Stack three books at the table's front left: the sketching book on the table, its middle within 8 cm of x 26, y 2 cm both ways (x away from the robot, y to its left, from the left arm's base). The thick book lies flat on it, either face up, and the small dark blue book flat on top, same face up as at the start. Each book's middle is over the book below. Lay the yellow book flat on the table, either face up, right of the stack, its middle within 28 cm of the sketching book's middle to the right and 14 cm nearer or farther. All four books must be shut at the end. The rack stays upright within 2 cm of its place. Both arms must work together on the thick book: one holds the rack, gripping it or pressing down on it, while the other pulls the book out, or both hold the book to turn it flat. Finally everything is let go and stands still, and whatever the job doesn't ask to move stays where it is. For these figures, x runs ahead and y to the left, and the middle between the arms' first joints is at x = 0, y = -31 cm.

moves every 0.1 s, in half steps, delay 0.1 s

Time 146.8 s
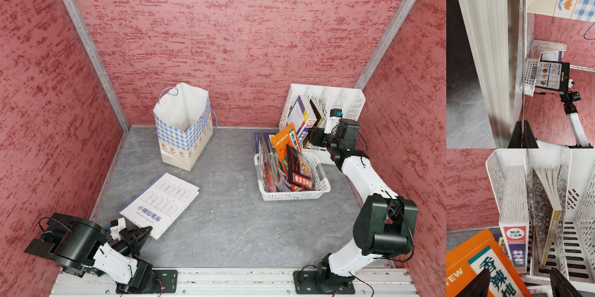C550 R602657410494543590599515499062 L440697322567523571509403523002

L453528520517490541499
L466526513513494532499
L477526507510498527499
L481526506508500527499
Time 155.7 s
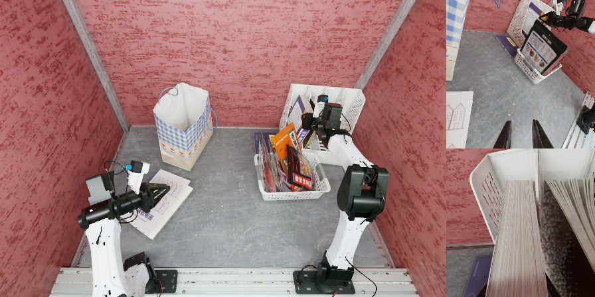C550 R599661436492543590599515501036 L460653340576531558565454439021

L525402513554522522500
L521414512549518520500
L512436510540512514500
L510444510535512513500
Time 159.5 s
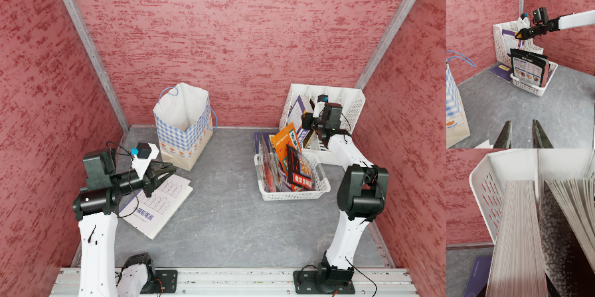C550 R599661436492543590599516501036 L468631343582523553555495417021

R502462500511500502490
R504422501523500501490
R504392501531500500490
R502362502539498500490
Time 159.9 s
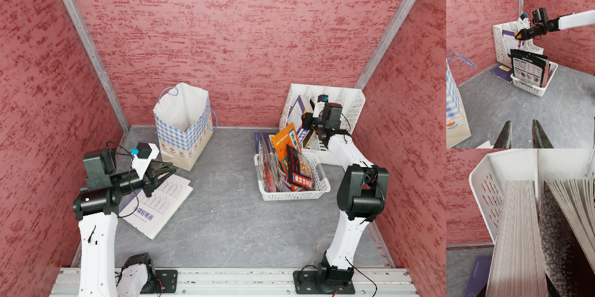C550 R599661436492543590599516501036 L468631343582522553555496417021

R502362502539498500490
R502364502539498500490
R502364502539498500490
R502364502539498500490
R502364502539498500490
R502364502539498500490
R502366502539498500490
R500368502537498500490
R500370502537498500490
R500370502537498500490
R500370502537498500490
R500370502537498500490
R500370502537498500490
R500372502537498500490
R500376502537498500490
R499380504536500499490
R497390507535500499490
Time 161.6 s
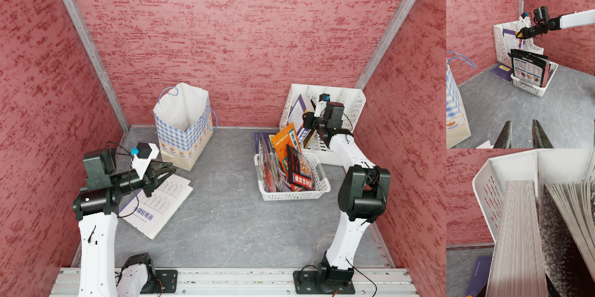C550 R600659435492543590599516501036 L468631343582522553555496417021

R496398509533500499490
R496404511533498499490
R496406511533498499490
R496406511533498499490
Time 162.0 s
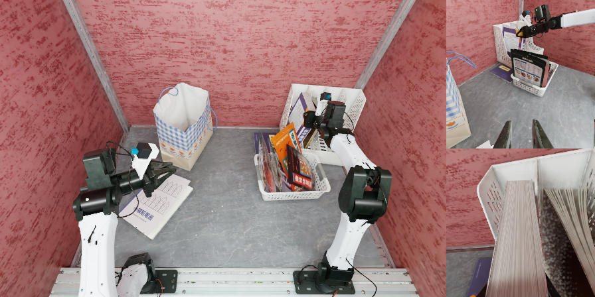C550 R600657435492542591599516501036 L468631343582522553555496417021

R496390509533498499490 L500502500500500500540
R497374507533498499490 L500502500500500500540
R499360504533498499490 L500502500500500500540
R498352502533498499490 L500502500500500500534
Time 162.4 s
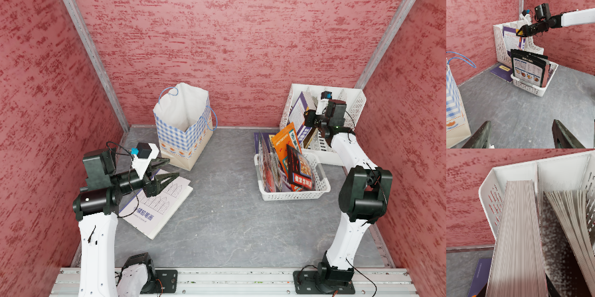C550 R600655435492542591599516501036 L468631343582522553555496417065

R496354499530498498490 L500502500500500500524
R492366493526498497490 L500502500500500500508
R488378490520496496490
R483390489516496497490
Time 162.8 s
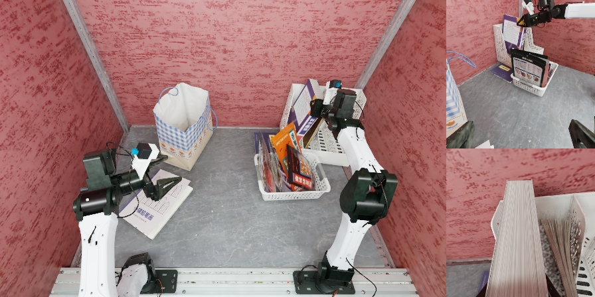C550 R603640435494535594599517500036 L468631343582522553555495417093

R483398487514494497490
R483404487514494497490
R484410483511494496490
R483416479511492494490
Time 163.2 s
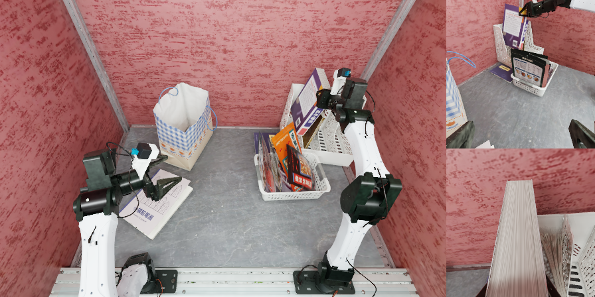C550 R603626432495533594599516499036 L468631343582522553555496417093

R484420473509492492490
R485426468509492492490
R483426459508490490490
R482424453508488490490
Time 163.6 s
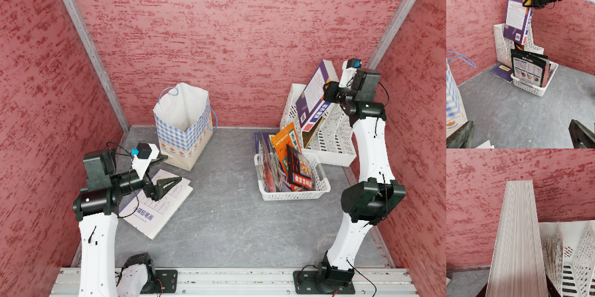C550 R605615427497532595599516498036 L468631343582522553555496417093

R479418441510486490490
R475408432514484489490
R473420448516484490490
R467420448518482490490
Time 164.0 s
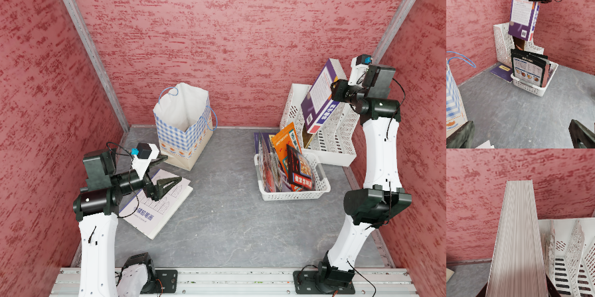C550 R607608418497535594599514498036 L468631343582522553555496417093

R462424447518480490490
R462444463514480491490
R458448456513478493490
R455448452513474493490
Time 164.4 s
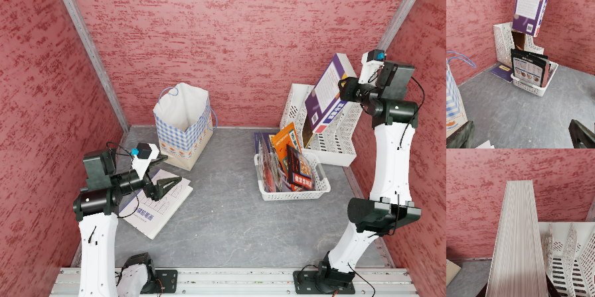C550 R605599408495532595599512501036 L468631343582522553555496417093

R460458465511476494490
R455458458511474492490
R447456454511472492490
R450464466511472492490
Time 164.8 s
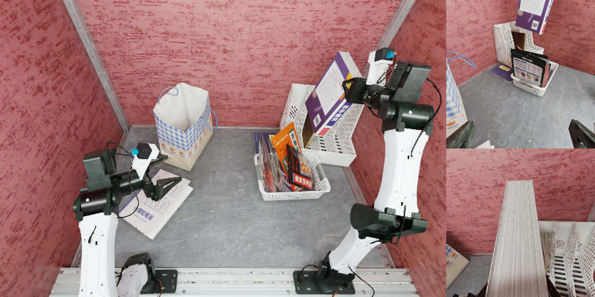C550 R603593398491531595599512506036 L468631343582522553555496417093

R444466457511468494490
R437466452511464494490
R444476465511466494490
R435484464509460492490
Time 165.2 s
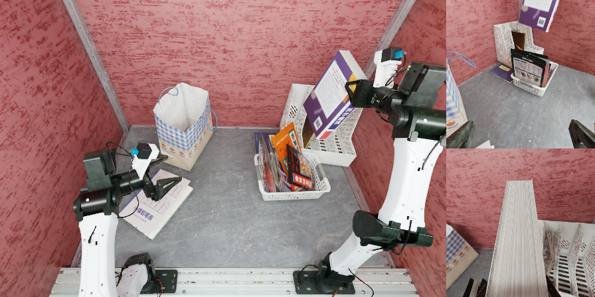C550 R598587388484529594598511514036 L468631343582522553555496417093

R428494466507454492490
R437506484503458493490
R433516481501452494490
R428520478501448494490
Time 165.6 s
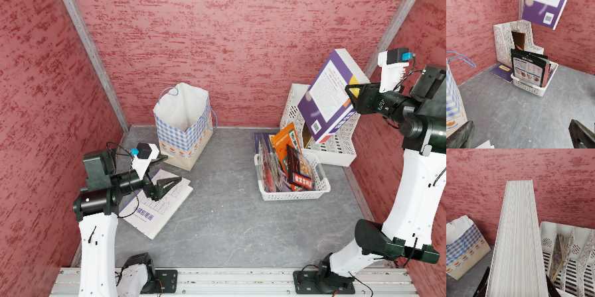C550 R591582377472525593596508527036 L468631343582522553555496417093

R422520469500444492490
R414518461503440493490
R409520458501438494490
R409520456501436496490
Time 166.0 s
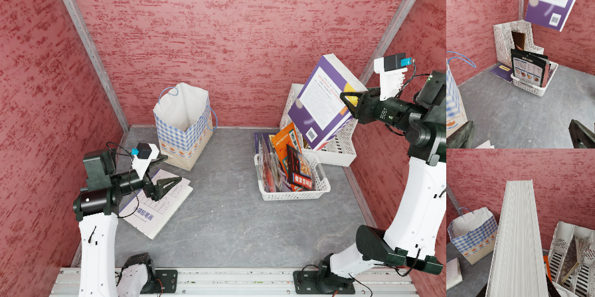C550 R583581367457525587590504543036 L468631343582522553555496417093

R408528460499434496490
R407532464497434496490
R403540467495432497490
R399544466494432499490
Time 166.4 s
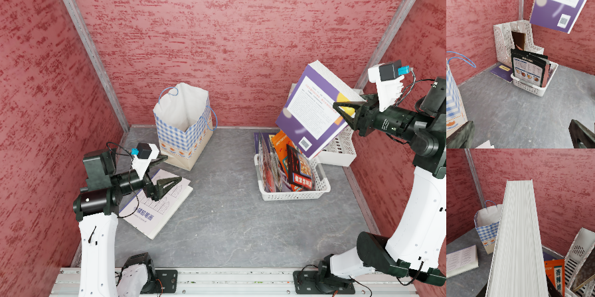C550 R574580357442524578580500560036 L468631343582522553555496417093

R399548466492432502490
R399554468490432502490
R400558470488430502490
R401560476486432503490
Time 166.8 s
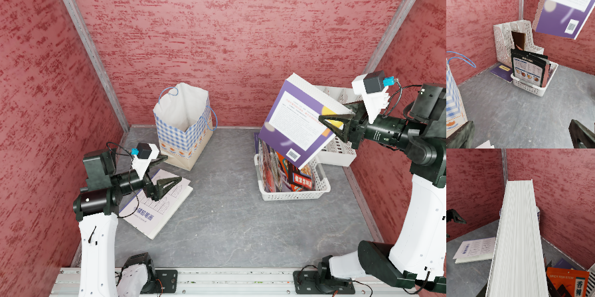C550 R562582347427525563564496576036 L468631343582522553555496417093

R403564477484432503490
R403564477484434503490
R406562479484434503490
R406558479485434505490
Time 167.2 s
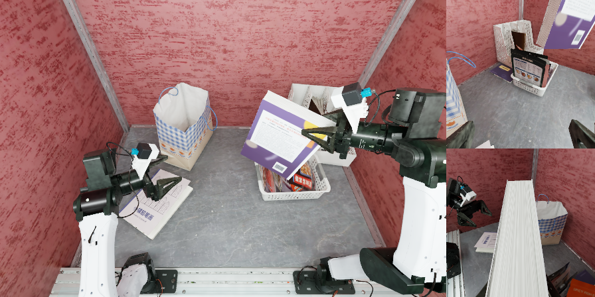C550 R551587341415527546546495589036 L468631343582522553555496417093

R406556483487436505490
R406560491485436505490
R408560499485438505490
R407562507485440505490
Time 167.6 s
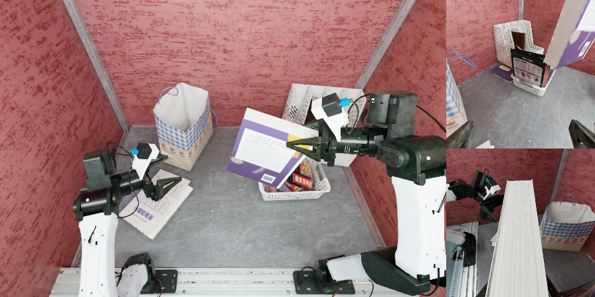C550 R541591336409529529528494596036 L468631343582522553555496417093

R405566516482440504490
R405570516480440504490
R408568511480442504490
R418558501483444506490
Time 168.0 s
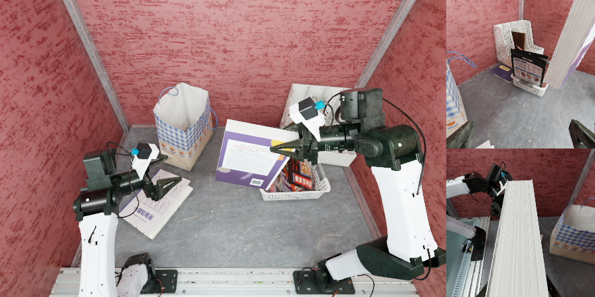C550 R532596337406532514512495599036 L468631343582522553555496417093

R429546490483448508490
R443534483482454510490
R448534476478456511490
R448536474473456510490
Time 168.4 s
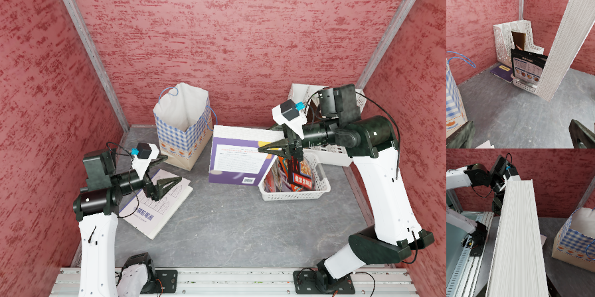C550 R526600340406534507504491600036 L468631343582522553555496417093

R446538475471454508490
R444542477471454508490
R448544478469456509490
R450546476469458507490
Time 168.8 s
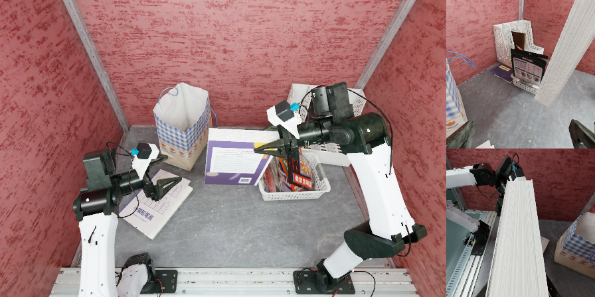C550 R523600339406535501497489599036 L468631343582522553555496417093

R454540475469460507490
R456536474469462509490
R462534475467464509490
R464532475467466509490
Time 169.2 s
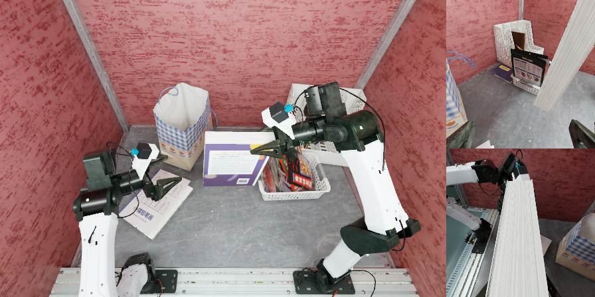C550 R522602339407536499494489599036 L468631343582522553555496417093

R466532474467466509490
R464532475467466509490
R464532475467466509490
R464532477467466509490
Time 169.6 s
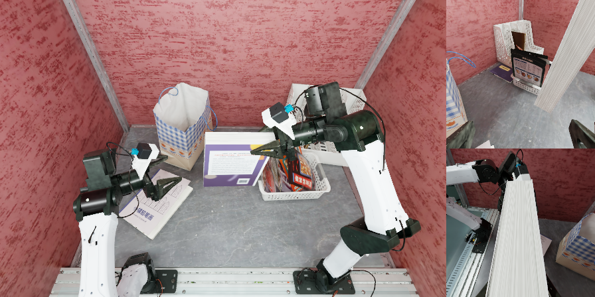C550 R522602339407536499494489599036 L468631343582522553555496417093

R464532477467466509490
R464534477467466509490 L513486495505512497500
R464534477465466509490 L529470492511522494500
R464534477465466509490 L543458489519532492500
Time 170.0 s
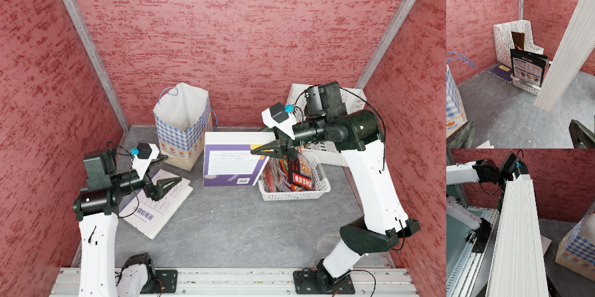C550 R522602339407536498494488599036 L469631343583522552554496416093

R464534477465466509490 L548444484525538491500
R464534477465466509490 L548436484526538488500
R464534477465466509490 L546430484528538488500
R464534477465466509490 L549428482528540488500
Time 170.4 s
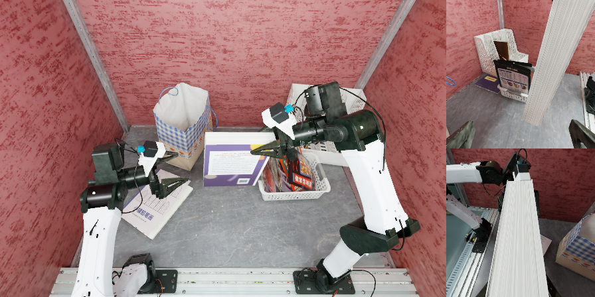C550 R522602339407536498494488599036 L476628342591515538539499408093

R464532477465466509490 L551428481531540490500
R464532477466466511490 L558438486525534491500
R464532477466466511490 L563450489521528492500
R464532477466466511490 L546462495515518495500
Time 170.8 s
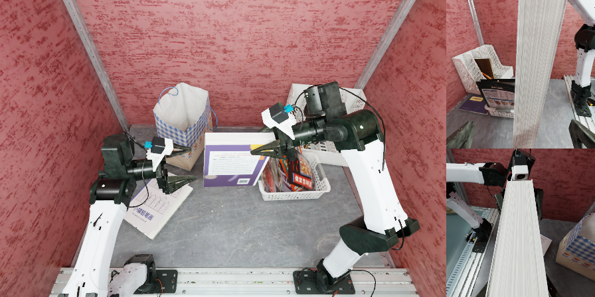C550 R522602339407537498494488599036 L485621340598508521520507402093

R464532477466466511490 L538476504509510496500
R464532477468466511490 L533488511504506499500
R464532477468466511490 L535492513
R464532477468466511490 L525492511
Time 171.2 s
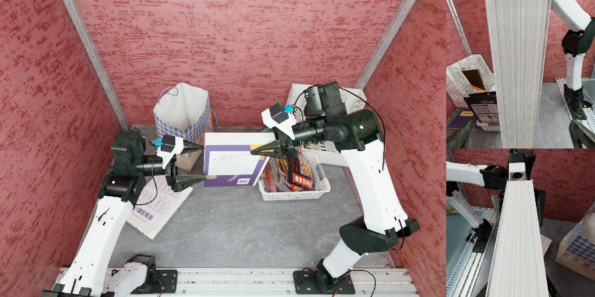C550 R522602339407536498493488599036 L492618338599506511511511401093

R464532477466468511490 L519488510506498499500
R464532477466466511490 L517486511506500499500
R467528478468470511490 L519488510
R471516478472472512490 L519490512
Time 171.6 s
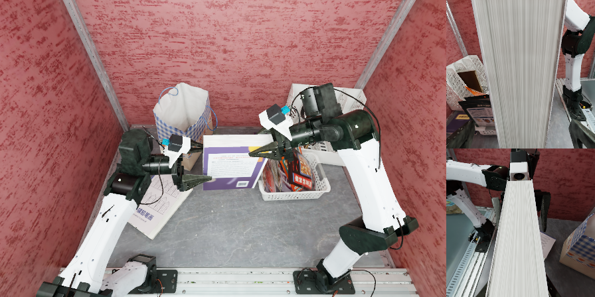C550 R521604339407537495492491599036 L496619339599506509509511401093

R474514475474472512490 L518488508504500499500
R474512475474472512490 L518486508
R474512475474472512490 L514484509
R474512475474472512490 L508484509
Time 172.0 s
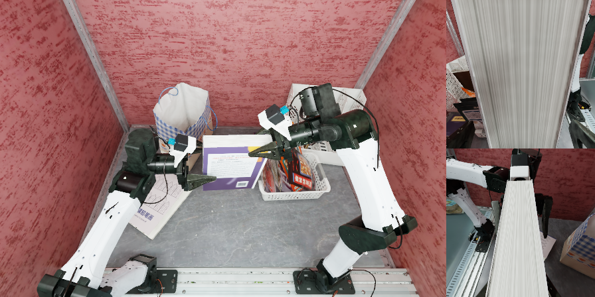C550 R521604339407537495491491599036 L499620339600506508507510401093

R474512475474472512490 L504482507506498499500
R476512472472472512490 L501482506506498499500
R476510472472472512490 L501482506506498499500
R476510472472472512490 L501482506506498499500
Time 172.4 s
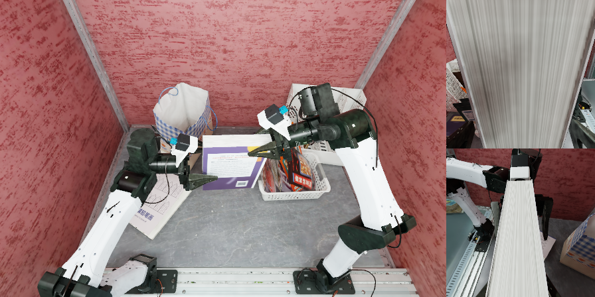C550 R520605340407537495491491599036 L500620339599506508507510401093

R475510470472472512490 L501482506506498499500
R475510470472472512490 L501482506506498499500
R475510470472472512490 L501480504506500499500
R475510470472472512490 L501484504506500499500
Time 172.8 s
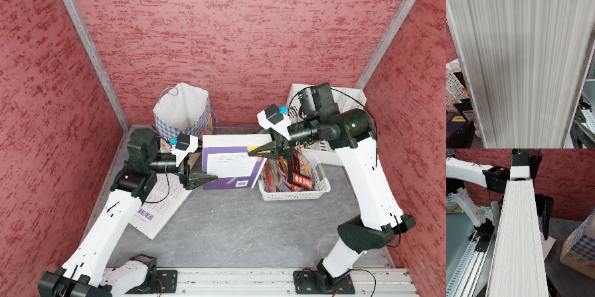C550 R520605340407537495491491599036 L500619340599506508508510401093

R475510470472472512490 L500490502
R475510470472472512490 L500496500
R475510470472472512490 L500496500
R480506472474474514490 L500496500
